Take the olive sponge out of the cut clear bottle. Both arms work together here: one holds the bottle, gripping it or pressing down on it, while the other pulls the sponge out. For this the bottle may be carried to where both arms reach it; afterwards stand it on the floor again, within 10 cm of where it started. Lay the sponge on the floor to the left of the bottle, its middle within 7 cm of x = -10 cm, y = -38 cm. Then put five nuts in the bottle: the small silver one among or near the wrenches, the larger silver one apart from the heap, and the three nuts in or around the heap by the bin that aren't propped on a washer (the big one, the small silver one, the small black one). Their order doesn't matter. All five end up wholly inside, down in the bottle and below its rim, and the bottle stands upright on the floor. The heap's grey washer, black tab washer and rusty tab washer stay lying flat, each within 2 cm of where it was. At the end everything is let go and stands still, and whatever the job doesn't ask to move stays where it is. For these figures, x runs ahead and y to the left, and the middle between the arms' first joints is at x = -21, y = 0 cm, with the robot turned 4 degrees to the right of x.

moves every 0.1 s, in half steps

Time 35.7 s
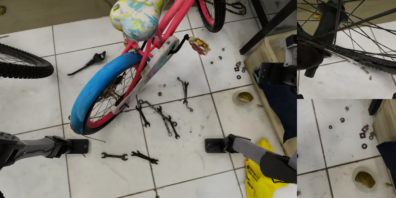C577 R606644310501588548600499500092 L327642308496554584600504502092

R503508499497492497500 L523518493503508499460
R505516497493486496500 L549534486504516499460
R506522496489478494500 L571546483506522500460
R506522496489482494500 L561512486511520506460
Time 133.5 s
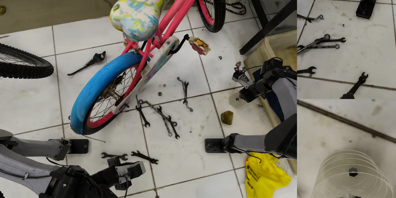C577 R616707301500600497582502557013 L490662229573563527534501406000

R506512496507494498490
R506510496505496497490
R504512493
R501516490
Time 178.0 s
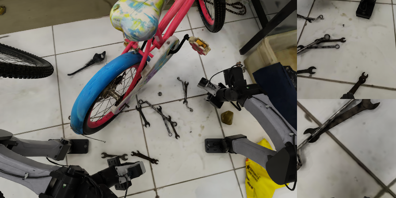C577 R569704299470594515553504584029 L490662229573563527534501406000

R388496522519492532500
R386494526518492533500
R387494524518490533500
R385498523517490533500
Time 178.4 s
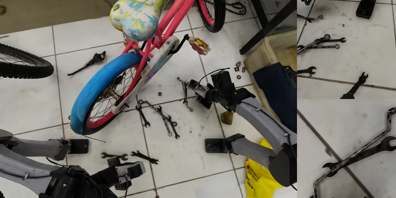C577 R554704300459589520546501589029 L490662229573563527534501406000

R386502521515490532500
R390504521511490531500
R414500518508494526500
R422496519508494526500
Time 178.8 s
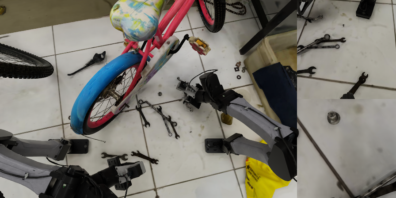C577 R542706301450584522540500592029 L490662229573563527534501406000

R430494515507494523500
R431498511505494523500
R439500507504494520500
R445500507505496518500
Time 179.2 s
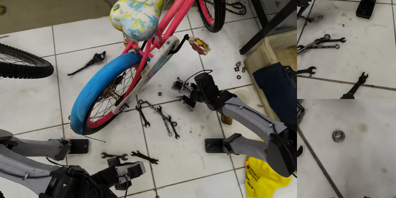C577 R535706303445580523537498593029 L490662229573563527534501406000

R452498505503496518500
R454498506501496515500
R456500505501496515500
R455500502501496515500
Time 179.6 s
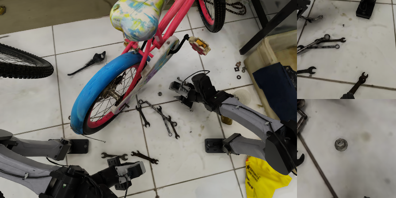C577 R532706303443578524535497593029 L490662229573563527534501406000

R456498505501496515500
R463498503499496515500
R470500503498498512500
R472498501498498512500
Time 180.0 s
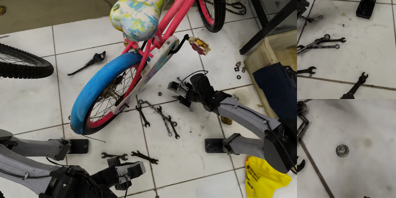C577 R530706303441577524535497594029 L490662229573563527534501406000

R475498500499498510500
R475498500499498510500
R475500500497498510500
R477500501497498510500
R477500501497498510500
R477500501497498510500
R477498501497498510500
R477498501497498510500
